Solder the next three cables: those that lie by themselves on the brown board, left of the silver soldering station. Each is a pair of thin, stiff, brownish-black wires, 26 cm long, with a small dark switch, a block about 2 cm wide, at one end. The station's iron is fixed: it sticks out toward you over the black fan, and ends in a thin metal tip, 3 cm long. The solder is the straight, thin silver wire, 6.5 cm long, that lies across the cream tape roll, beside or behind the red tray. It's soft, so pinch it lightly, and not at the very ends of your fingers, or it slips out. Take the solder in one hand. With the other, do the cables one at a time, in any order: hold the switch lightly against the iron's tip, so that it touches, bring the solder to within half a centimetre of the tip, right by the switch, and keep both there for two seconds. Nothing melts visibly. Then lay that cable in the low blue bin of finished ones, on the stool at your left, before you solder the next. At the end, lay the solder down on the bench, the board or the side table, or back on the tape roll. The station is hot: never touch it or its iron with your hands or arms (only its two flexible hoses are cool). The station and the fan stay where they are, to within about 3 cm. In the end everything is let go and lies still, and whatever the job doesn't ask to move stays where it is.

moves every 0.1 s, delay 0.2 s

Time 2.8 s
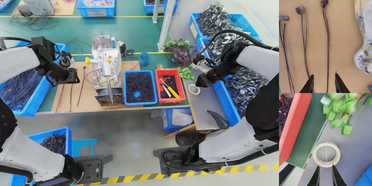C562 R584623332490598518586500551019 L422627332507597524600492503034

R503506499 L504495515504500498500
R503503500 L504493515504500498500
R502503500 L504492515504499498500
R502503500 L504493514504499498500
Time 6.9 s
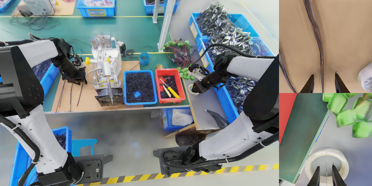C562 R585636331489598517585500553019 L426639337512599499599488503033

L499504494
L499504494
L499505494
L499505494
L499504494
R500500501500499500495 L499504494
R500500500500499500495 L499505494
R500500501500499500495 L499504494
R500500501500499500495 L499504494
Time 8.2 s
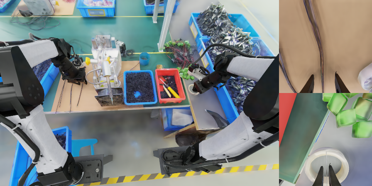C562 R585636331489598517585500553007 L426639337511599499599489503033

R500499501500499499495 L499504494
R500499501501499499495 L500505494
L500505494
L499505494
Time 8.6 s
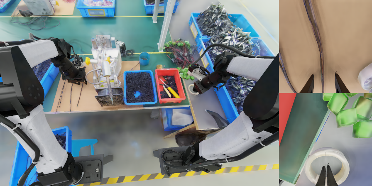C562 R585636331489598516585501553001 L426639337511599499599489503033

L499504494
R500491500500500500509 L499504494
R500483500 L499505494
R501469502 L499505494
R503455507504500498500 L499504494
R504448511506500497500 L499504494
R504446512507500497500 L499505494
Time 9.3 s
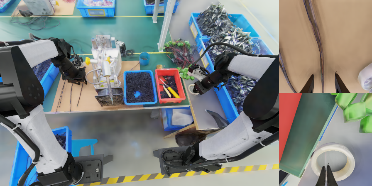C562 R584634329487599511585505553002 L426639337511599499599489503033

R504455510506500497500 L499504494
R503464508505500498500 L499504494
R502475506505500498500 L499504494
R502481505505500498500 L499504494
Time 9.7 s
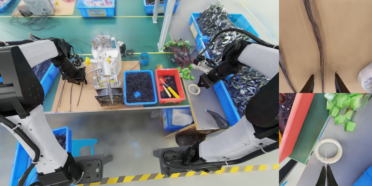C562 R584621330488598513585503553002 L426639337511599499599489503033

R502485504504500498500 L499505494
R501485503504500498500 L499505494
R501485503504500498500 L500504494
R501485503504500498500 L500504494
R501487503503500499500 L499505494
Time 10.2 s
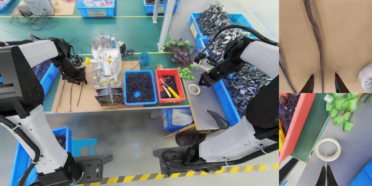C562 R584619331488598514585503553002 L426639337511599499599489503033

R501492503 L499505494
R501497502 L499504494
L499505494
L499504494
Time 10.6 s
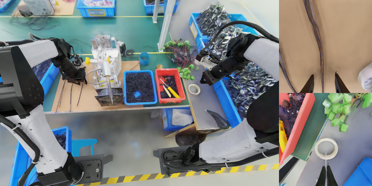C562 R585616332489598517585500553002 L426639337511599499599489503033

L499504494
L499504494
R497497498502497498500 L499504494498500500467
R493494495505494496500 L499505494498500500467
R487489491508489493500 L503503496499500498490
R483489485509486491500 L504503497
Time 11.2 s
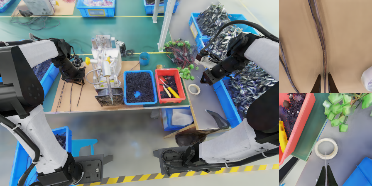C562 R584615332490598518584498554002 L425640336509600498600491503006

R480491482509483490500 L503492498
R479493481509482489500 L501482498
R480497481508483489500 L500468499
R482500483507484490500 L497453505503502499499
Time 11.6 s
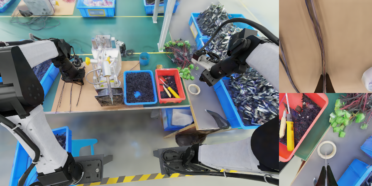C562 R578607330495595532574482565002 L425640335509600496600491503002

R486504485504487491500 L495449513507502500499
R485505485504488491500 L493446507510505500499
R483505485505487490500 L494444496510508500499
R486506486504489492500 L494446494510508501499
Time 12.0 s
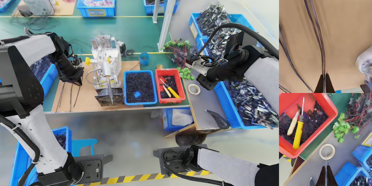C562 R571602326498590543560466573002 L425633331511599488599489503002

R484506486506488491500 L496452486511511501499
R480508486507486490500 L498462475508513501499
R475509483508484488500 L499467466507515501499
R475508484508484487500 L499468466507516501499
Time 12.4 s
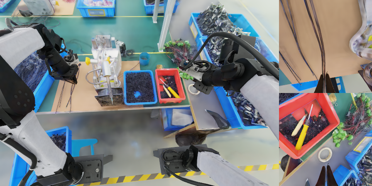C562 R565599323498585553545453576002 L425623326510599491599489495002

R475511484508484487500 L499468465508517501499
R476513485508485487500 L498469466508517501499
R476514484508485486500 L498470466508517501499
R476514485509486486500 L499472465507517501499
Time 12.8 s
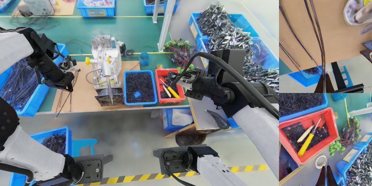C562 R553597319494575565523437574002 L425618313510599490598489481002

R477514486509486486500 L500473465507518501499
R478515487509487485500 L501474464507519501499
R478516487509487485500 L504475467507523501499
R478516488510487484500 L506477470507526502499
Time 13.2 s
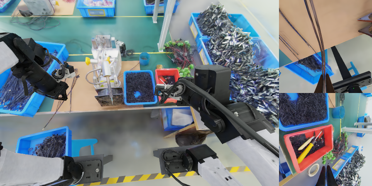C562 R541596315486565575500425566002 L426612300508599491594489466002

R478515488510488484500 L509480478507528502499
R476515489511488484500 L512483483506529502499
R475516490511489484500 L514485489506529501499
R475517490511490483500 L517487492506530501499
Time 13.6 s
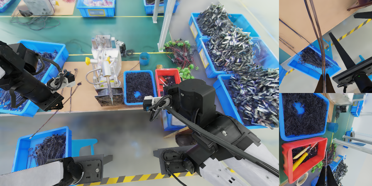C562 R529596310477555580479416551002 L427608290505600492584491446002

R474518491510491483500 L517487496506530501499
R474518493510492484500 L518488498505530501499
R474521494508493484500 L518489500505530501499
R474522495508494484500 L519490501505530501499
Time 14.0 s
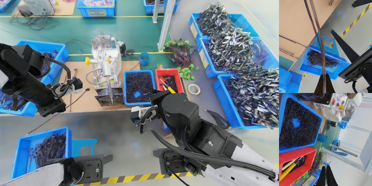C562 R515594306466543583464412531002 L432607287502600493565493425002

R473521495508494485500 L518490502505528501499
R476523496508495485500 L516490503506525500499
R488521497506498487500 L511491503505518500499
R492521498505499488500 L509491502505513499499
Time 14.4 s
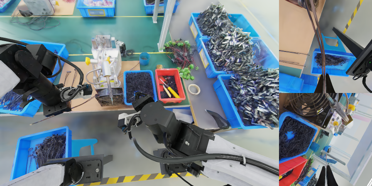C562 R501596303459538583453413516002 L438606288499600493541494409002

R492518499504499490500 L507491502505510499499
R492519498503498490500 L507491502505509499499
R493516499503498491500 L506491502505508499499
R495512500503499493500 L506491502505506499499
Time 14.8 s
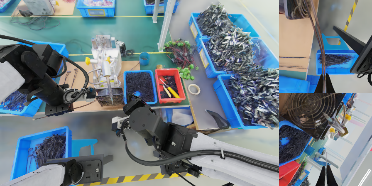C562 R494598302456536583446416508002 L440606288498600493530494405002

R497512500503500494500 L505491502505505499499
R497511500502500494500 L504491502505504499499
R497511500502501495500 L504491502505503499499
R496510501502501495500 L504491502505503499499
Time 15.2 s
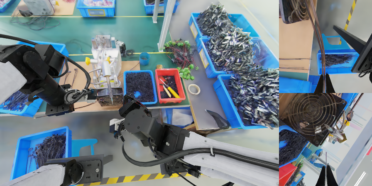C562 R491600301454535582443418503002 L440606288498600493527494404002

R495508501502500496500 L503492502504502499499
R498506502502501496500 L502494502503501499499
R500504502502502497500 L502496502
R501504503501502498500 L502497502
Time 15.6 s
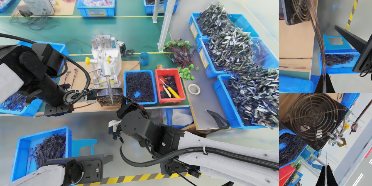C562 R489601301454535581440420501002 L441605288497600496525497403002

R501504503501503499500 L502498502
R502503503 L501498502
R502504503501503498500 L501498502
R502503502 L501498502
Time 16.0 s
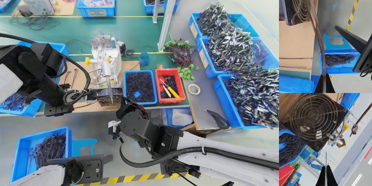C562 R488601301454535581440420500002 L441605288497600496524497403002

R501502502 L501498502
L500498502
L500498502
hold
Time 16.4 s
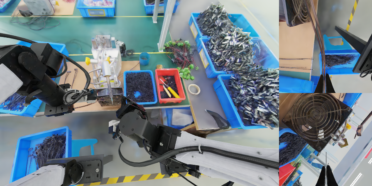C562 R489602301456535583438421500002 L441604288498600497524497403002

hold
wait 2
R497500502 L501509500
R494500505 L502519499
R491501507 L504526496
